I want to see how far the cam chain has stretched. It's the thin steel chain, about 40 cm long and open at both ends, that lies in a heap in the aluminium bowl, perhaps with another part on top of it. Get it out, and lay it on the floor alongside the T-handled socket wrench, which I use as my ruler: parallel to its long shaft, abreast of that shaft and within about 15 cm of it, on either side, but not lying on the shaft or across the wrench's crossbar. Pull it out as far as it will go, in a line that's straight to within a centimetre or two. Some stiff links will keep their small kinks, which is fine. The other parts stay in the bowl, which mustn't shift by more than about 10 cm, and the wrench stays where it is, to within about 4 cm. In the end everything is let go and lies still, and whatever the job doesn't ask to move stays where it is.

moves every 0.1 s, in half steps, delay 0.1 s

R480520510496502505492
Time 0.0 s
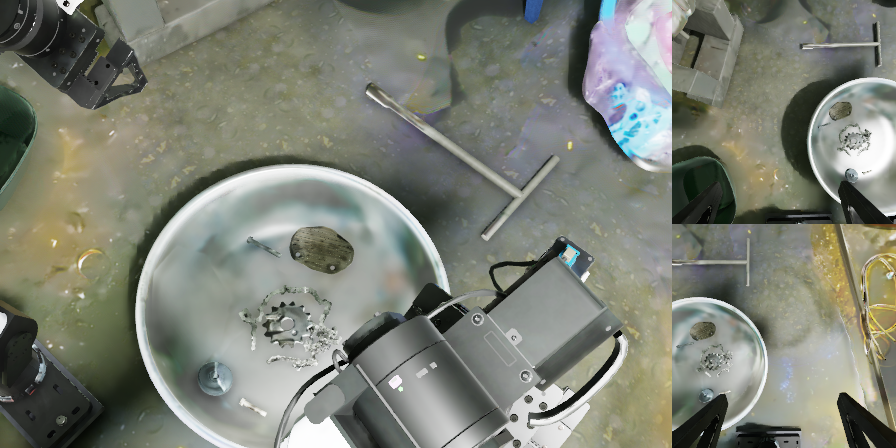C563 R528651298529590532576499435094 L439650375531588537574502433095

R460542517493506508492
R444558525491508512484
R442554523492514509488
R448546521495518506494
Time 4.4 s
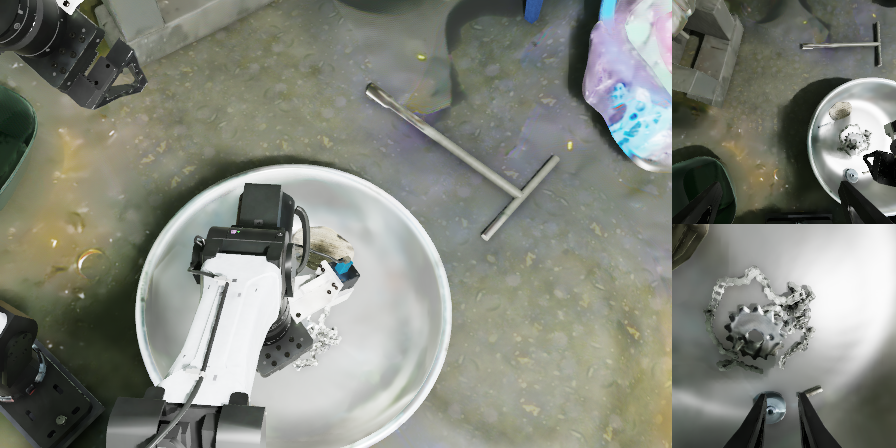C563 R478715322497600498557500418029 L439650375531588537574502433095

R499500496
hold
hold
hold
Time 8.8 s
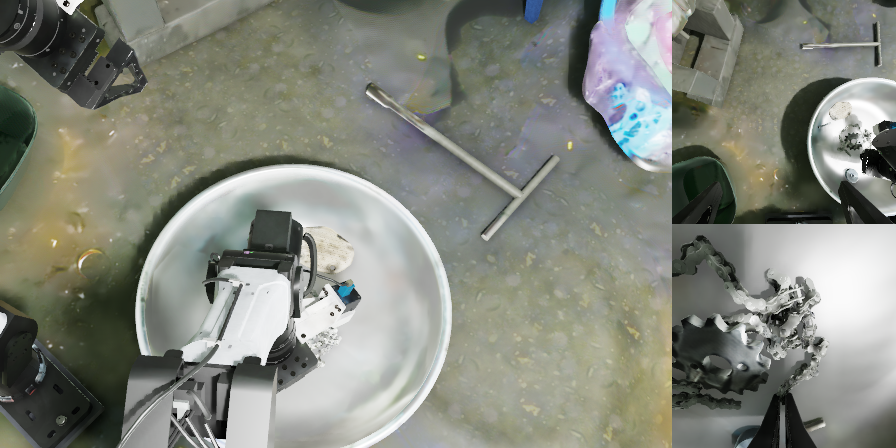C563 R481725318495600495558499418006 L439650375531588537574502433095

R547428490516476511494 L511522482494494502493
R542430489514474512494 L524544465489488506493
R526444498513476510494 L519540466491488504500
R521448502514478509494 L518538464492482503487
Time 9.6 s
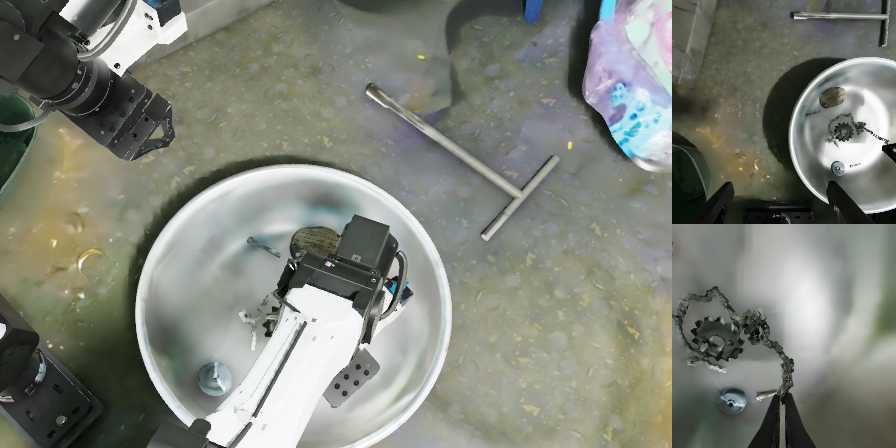C563 R493712314486599502567511427006 L448664363522594527578500437076

R522444503521478504494 L519544466492470503488
R528438501524476505494 L525554454489472506494
R524444505522478503494 L518544464491474504500
R520444507522476503494 L517544470491472504488
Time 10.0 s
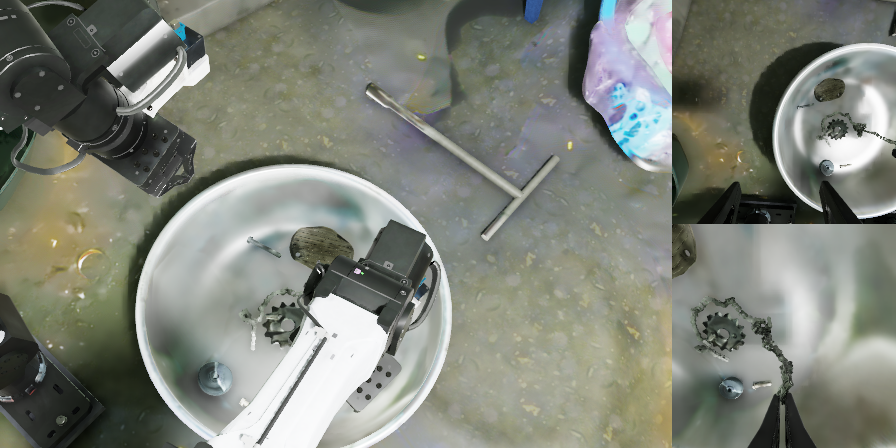C563 R497707313483598506571516431006 L451671357518595524583499444064

R519442506525472504494 L522552466489472506488
R526434505528472504494 L526566455486472508494
R520440507527476502494 L519552466488476507500
R519438508528474501494 L519550466489474506488
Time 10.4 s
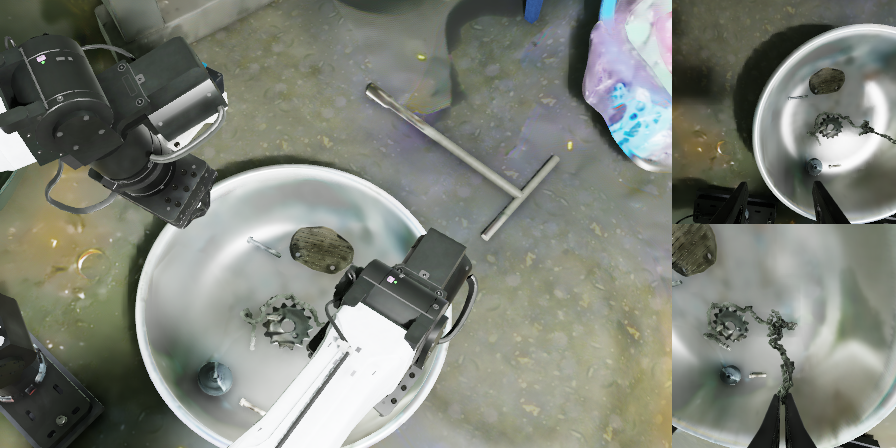C563 R501701312479597511577523441006 L456680349512597519588498452053

R518438507530472503494 L522552463489472506488
R523430508532472503494 L527564450487474510493
R517438510528476501494 L518554461489476508500
R513440510527474502494 L518556464489474508488
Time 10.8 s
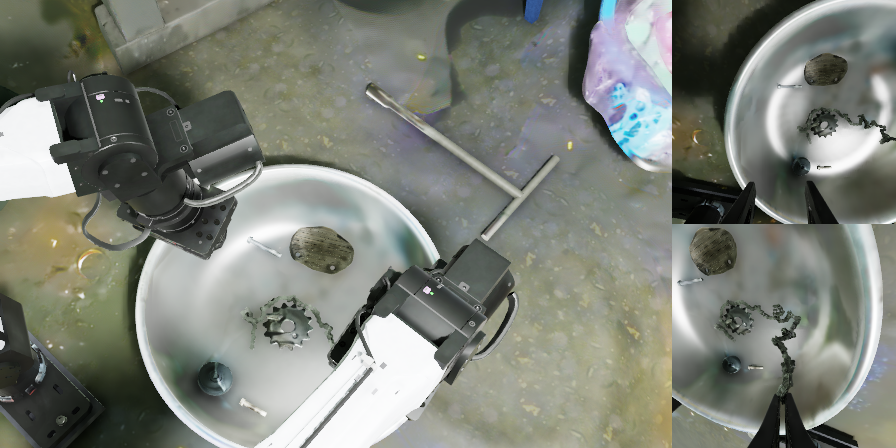C563 R505696310476596516581529449006 L460688344508599515591499459041

R510444507528474504494 L518558461486474508488
R516440508529474506494 L523572450483474510494
R512452509525478504494 L514560459484478509500
R502466513518482504494 L514562462488478507500
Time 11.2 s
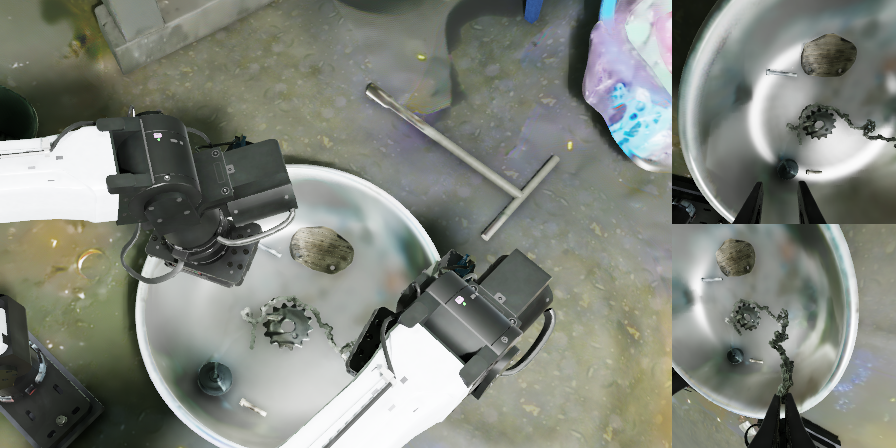C563 R508689309474594522585533459006 L464697338504599510595500468029

R495478514515488504494 L514560465489480506500
R496480515512492503494 L512566463488482507500
R499480516514496502494 L510562467489484508500
R502480516513498500494 L505542476492488506500
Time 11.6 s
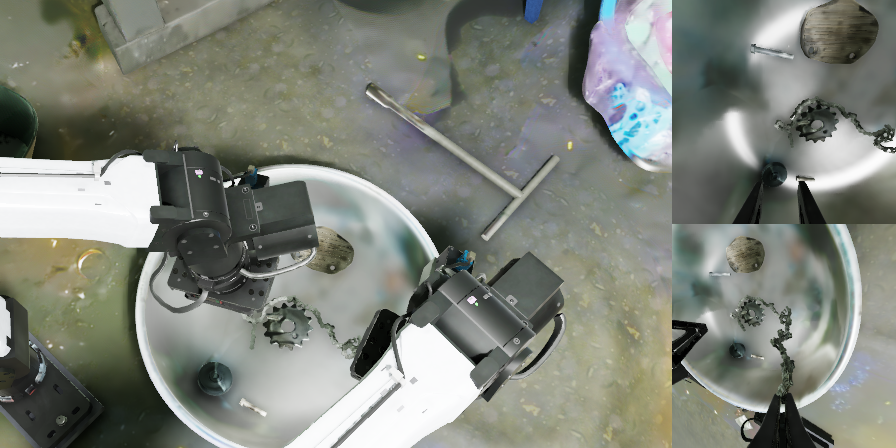C563 R508688309471593522587535465006 L467706333501600505597500476029

R503482518513498500494 L503534480494490505500
R502484516510498500494 L498532481494492505500
R501488512508500501494 L494534482493492508500
R502494506 L491532484494492509500
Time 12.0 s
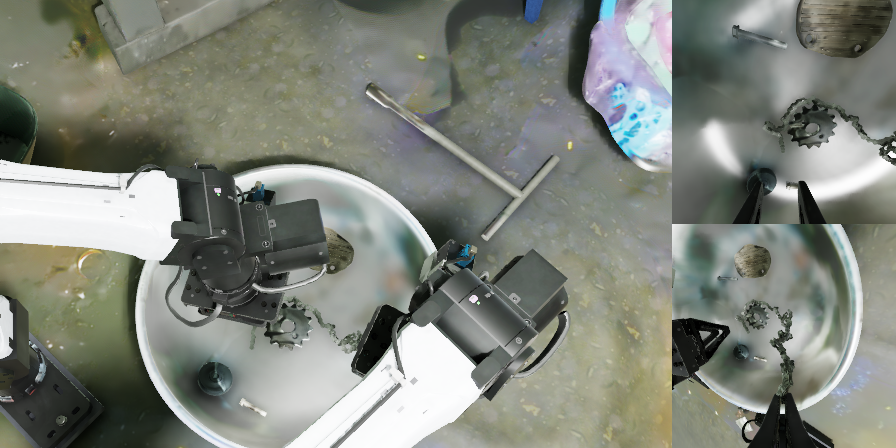C563 R508686311470592526587537467006 L470712331502600502598499480029

L491528484494494509500
L489526486494494509500
L488526484494496509500
L486526485494496509500
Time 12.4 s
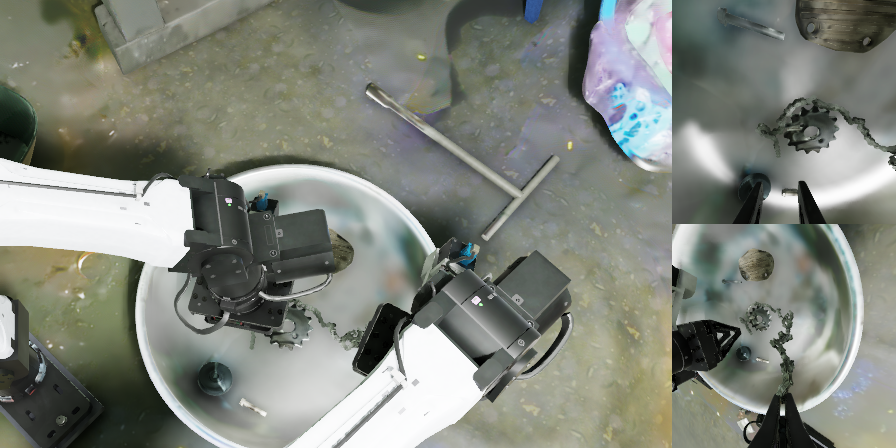C563 R508685311470591527586538467006 L471715330501600501598499482029

L485522486496496508500
L484516489497496510500
L483512490497496510500
L483510490497498510500
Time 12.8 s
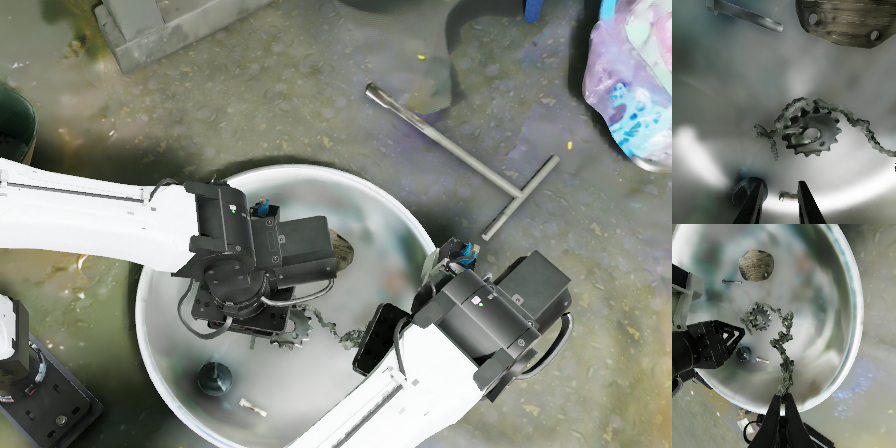C563 R508685311470591527586538467006 L471717329501600500598499483029

L481508492497498510500
L481508492497498510500
L482508493497498510500
L484506495497500510500
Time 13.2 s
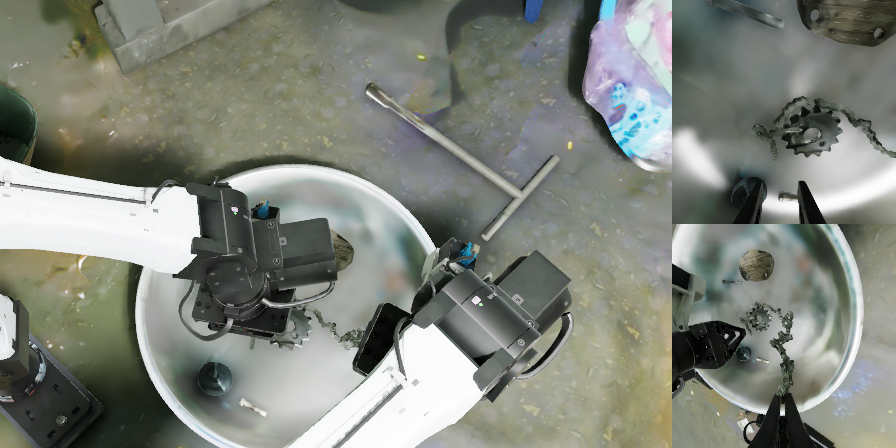C563 R508685311470591527586538467006 L471717329501600500599499483029

L486504495498500507500
L490500497
L496498498
hold
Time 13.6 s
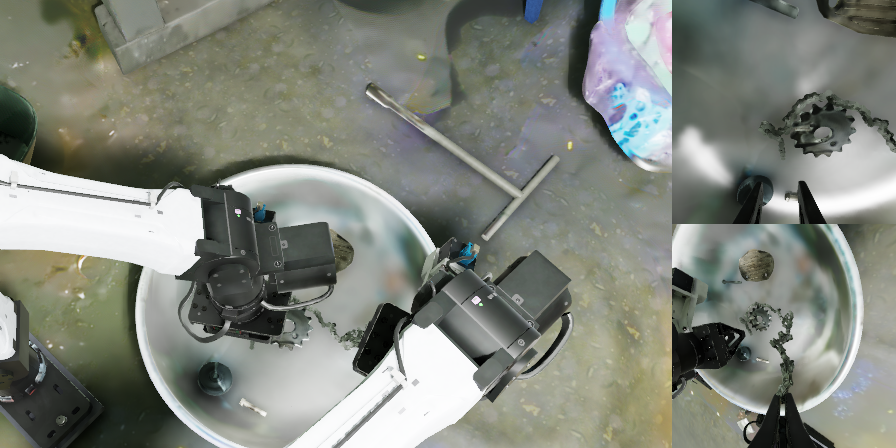C563 R508685311470591527586538467006 L469718328497600499599503483029

hold
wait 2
L504504502502500499492
L506510501502500499492
L506512501502500499495
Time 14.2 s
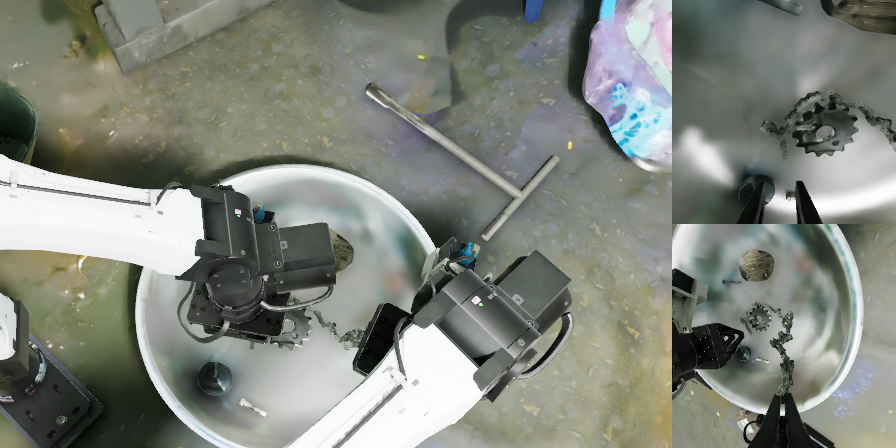C563 R508685311470591527586538467006 L469718328497600499599503483024

L507516502
L511520504
L511518504
L514520505
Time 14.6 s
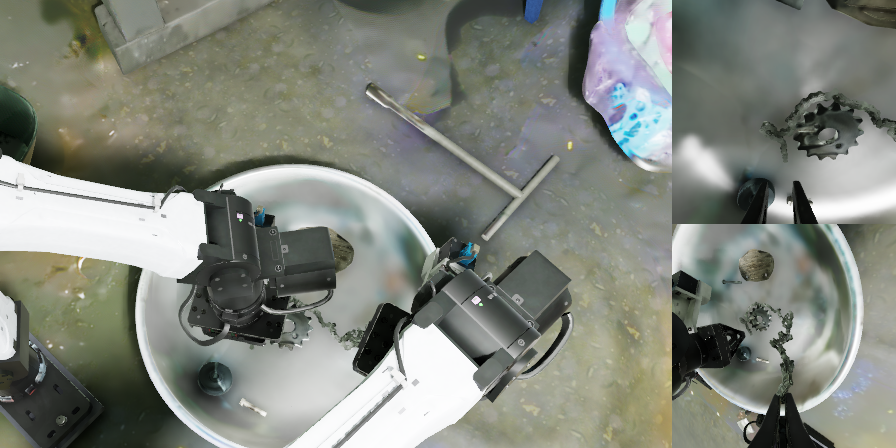C563 R508685311470591527586538467006 L469720327496600498599504483021

L514520505
L512518503
L510520503
L508520504
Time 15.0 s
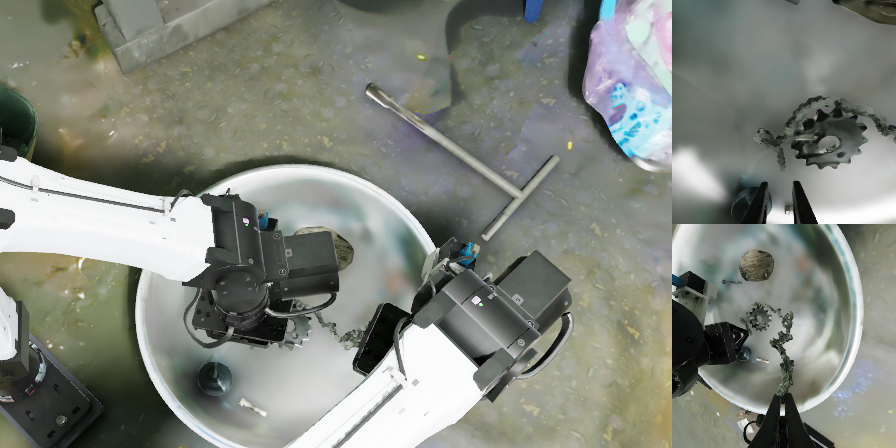C563 R508685311470591527586538467006 L470722327496600498599504483021

L508520504
L508522504
L509522506
L509522506
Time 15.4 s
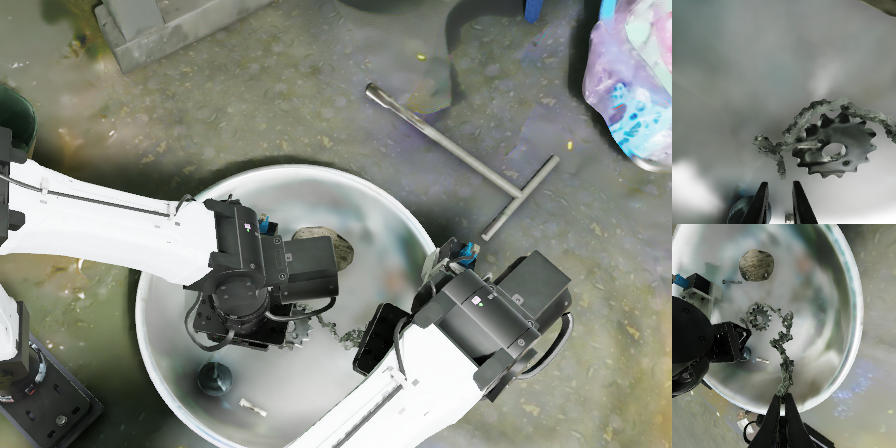C563 R508685311470591527586538467006 L469725327496600498599504483021

L509522506
L511522504
L509520506
L509520506
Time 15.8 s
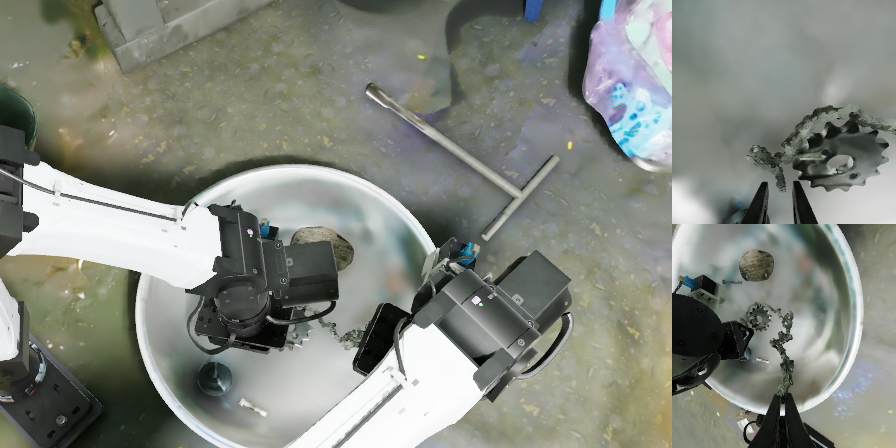C563 R508685311470591527586538467006 L469727327496600498598504483021

L511520504
L512520506
L500500500500500500500
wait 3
L501500502500500500479
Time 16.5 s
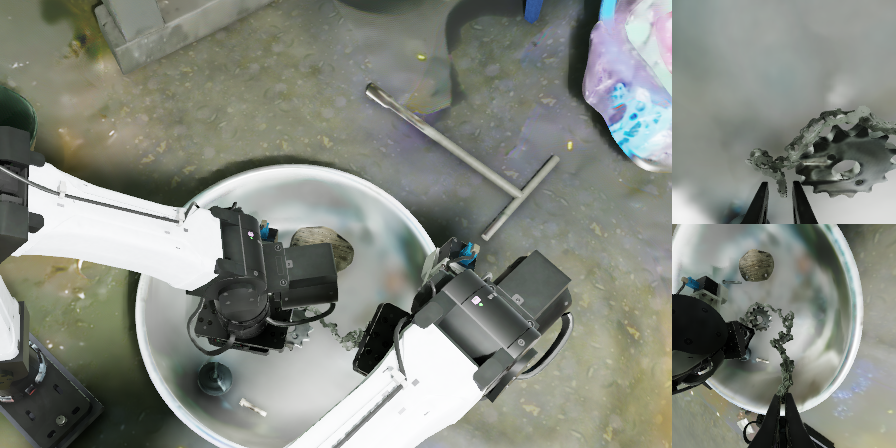C563 R508685311470591527586538467006 L469728327495600498598504483021

L501498502500500500479
L500498500500500500494
L501498502500500500495
L503498500500500500495
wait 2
L504498502
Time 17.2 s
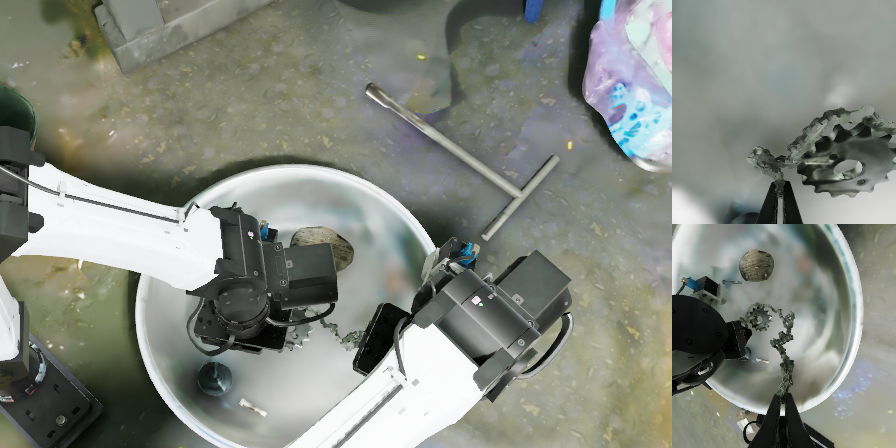C563 R508685311470591527586538467006 L469728327495600498598504483006

L504498502
L504498502
L504498502
L504500502
L504500502
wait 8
R504496502501492494494 L504482505503508498495
R510490503502486489494 L507466510503516498495
R516486505503478480494 L510444517506526498495
R519482506505472476494 L508428524510534497495
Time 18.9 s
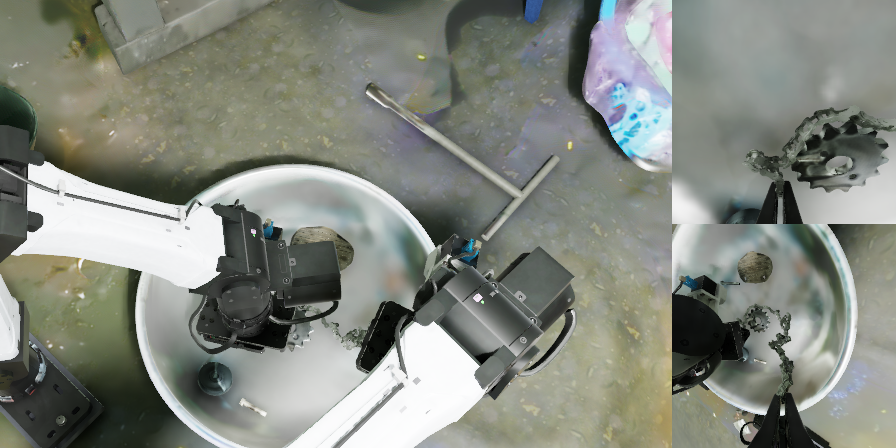C563 R510684312472592527588536469006 L470726327495600498598504479006

R519482506502466473494 L504414532513540498495
R520482507503462470494 L497408540514544499495
R522482506503458470494 L495404544514548499495
R522482506503458470494 L491406544516552501495
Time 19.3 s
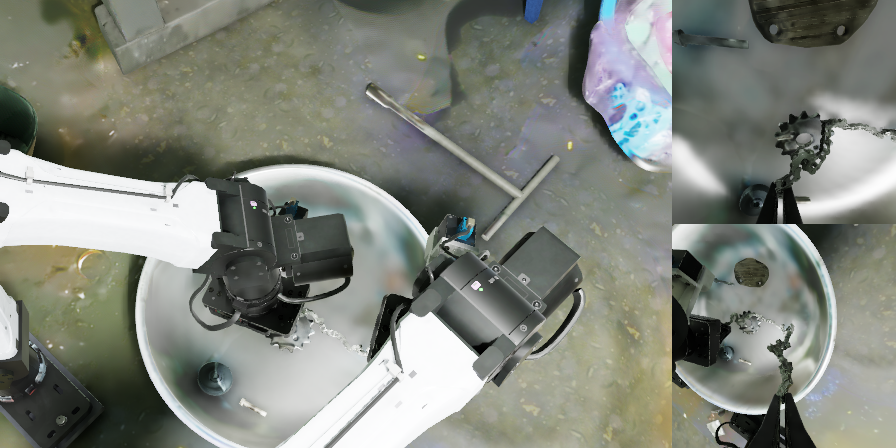C563 R514680313483595527596522485006 L475713332499600503591502460006

R522482506502458469494 L488408544517554502495
R520482507502456469494 L489408546517554502495
R519484506501458472494 L487412550517554500495
R522484506501458472494 L486416551517552500495
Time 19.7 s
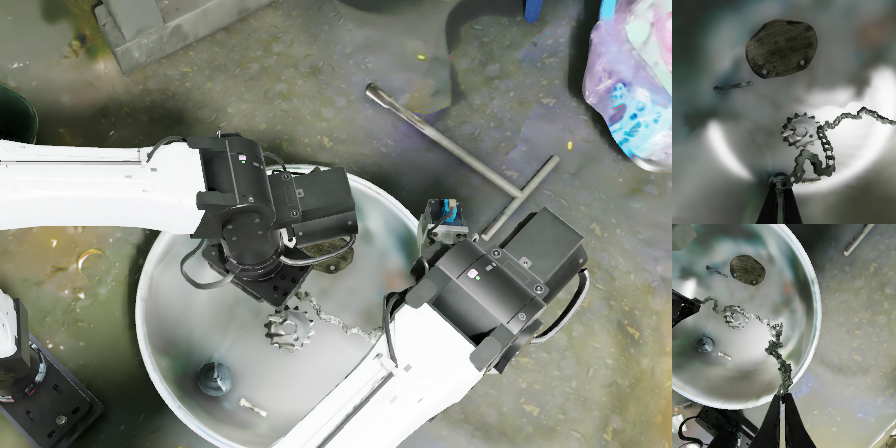C563 R517678314491596526600509501006 L476702338501600508581504441006

R522486506500458473494 L476418558517552500495
R522486509500458473494 L474420565517554500495
R516490508499468478494 L475436554514544499495
R515490506497468480494 L471440554516544498495
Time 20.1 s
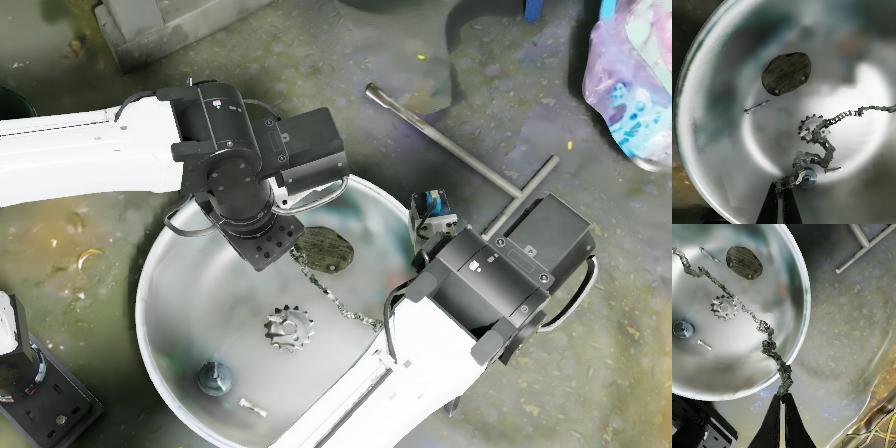C563 R521675315498597526598497519006 L475692347504599512565507425006

R516490508497468480494 L469440558515546496495
R516490508497470480494 L470438560514542495495
R515492506496470481494 L470434567515542494495
R516492505494468479494 L471434564515546494495
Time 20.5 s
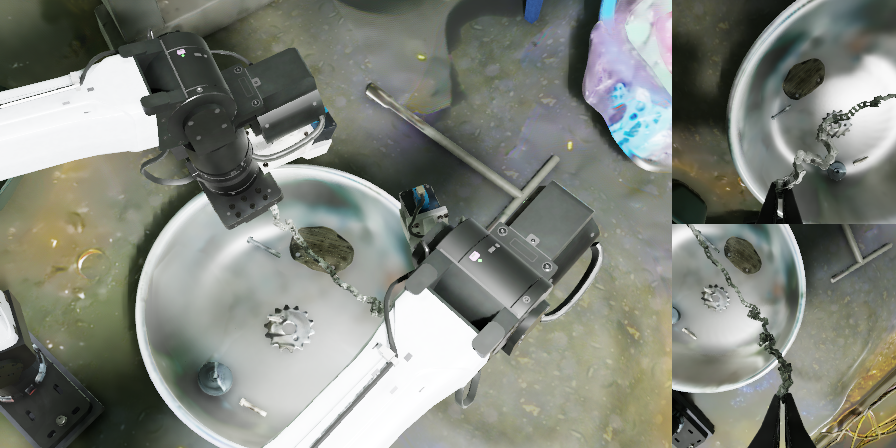C563 R523673316503597525593488534006 L470685357506599515549510413006

R516492505496470481494 L470440557512542493495
R515494504494474482494 L471444552512540493495
R512494503495476484494 L477450542511536492495
R511496504494480485494 L479454536511534492495
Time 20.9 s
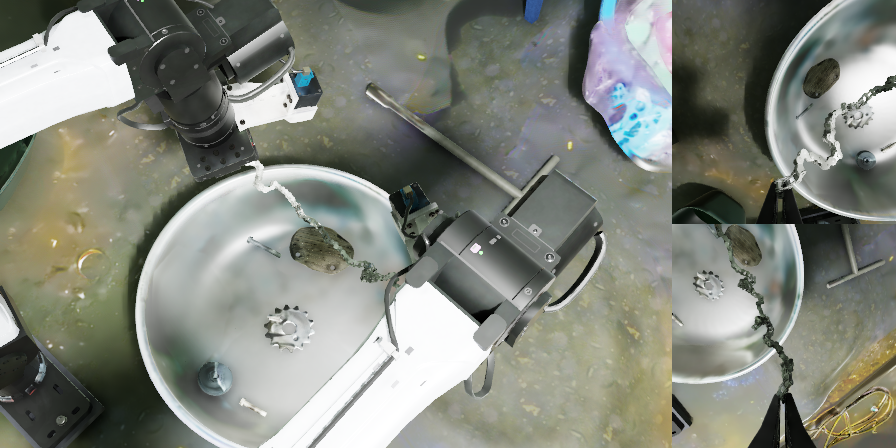C563 R525672317507597525588482545006 L466680367509598517534513407006

R510496503495482486494 L483456530511528492495
R508498501496486488494 L488460521510522493495
R509498498496490491494 L492462519510518493495
R509498498496492491494 L493466518510514493495
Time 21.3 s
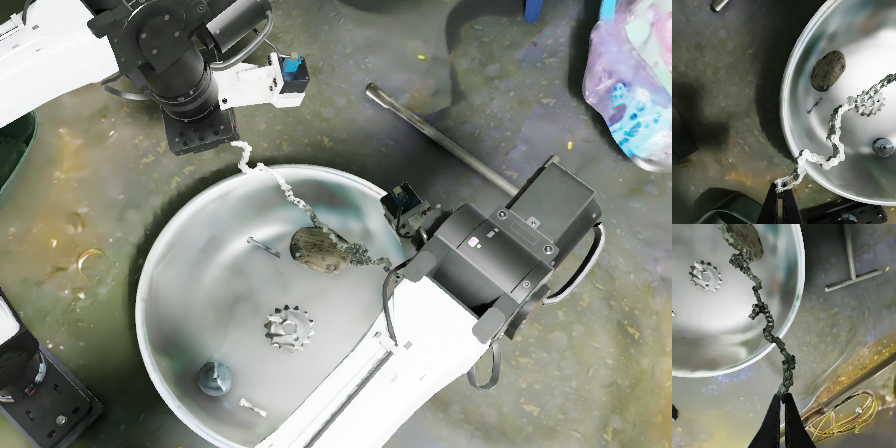C563 R525671318509597524584480551006 L464677371511598517524514404006

R510498500496492491494 L492470519510512493495
R507500500497492492494 L490472520508510494495
R507500500497492492494 L490472520508510494495
R507500500497492492494 L491472522508508494495
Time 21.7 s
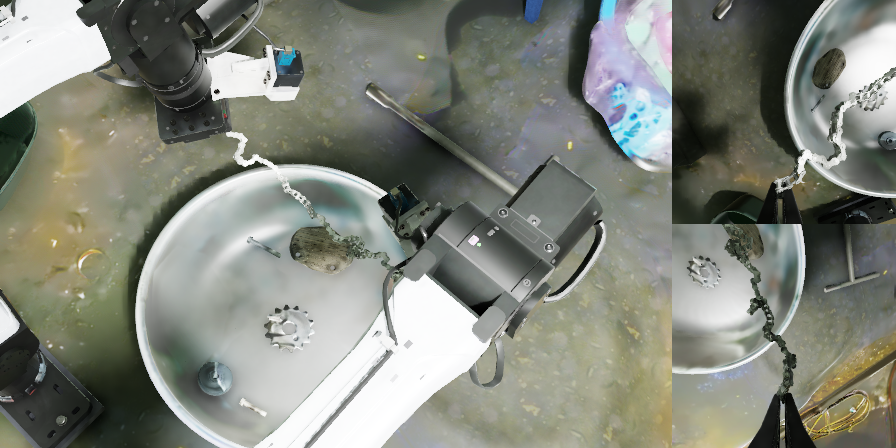C563 R526671318510597524582478553006 L462675373513598517519515403006

R507500500497494492494 L493478518508506494495
R507500500497496492494 L497482512506504495495
R507500500497496492494 L497484510506502495495
R507500500498498494494 L499484508506502495495
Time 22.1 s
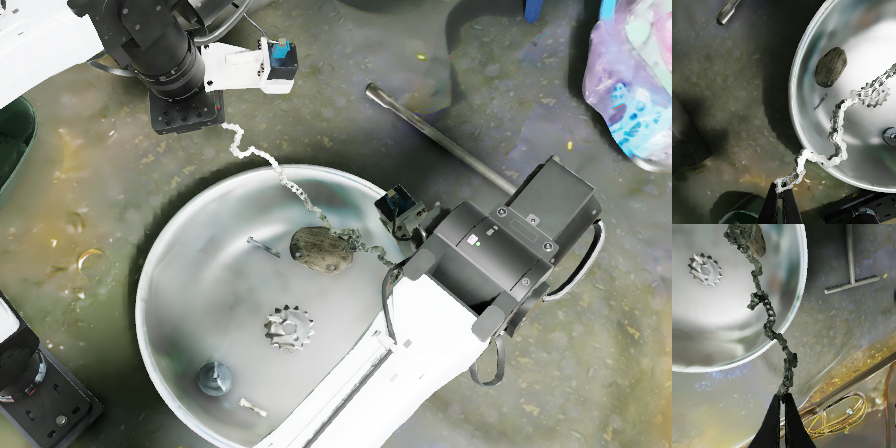C563 R526671318510597524580478556006 L462674374514598517516515402006

R507500500 L500484510506500495495
R506500501 L498484511506500495495
L500486510506500495495
L500488507506500495495
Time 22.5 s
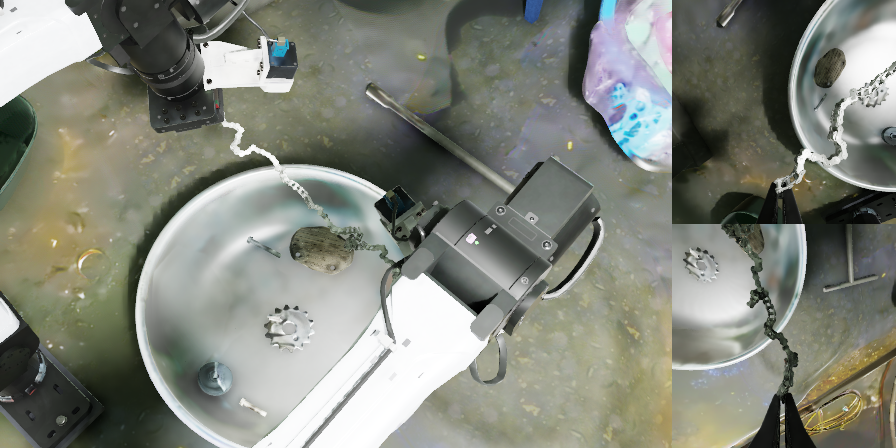C563 R527671318512596523579476556006 L462673374515597517515515402006

L501490504505500496495
L500490503
L500492503
L500494503
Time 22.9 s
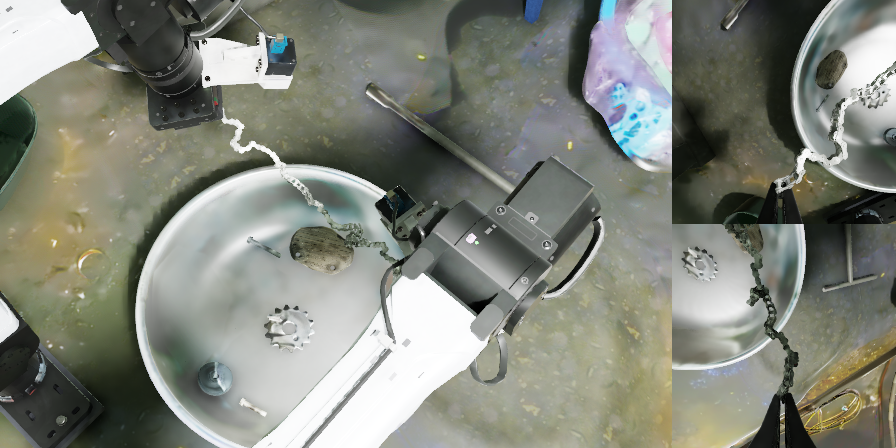C563 R527671318512596524579476556006 L462673375516597518515516402006

hold
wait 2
R513500518500498497494 L511500522504506499495
R528498534502496496494 L521500542506514498495
R544500555502494493494 L536504565507524500495
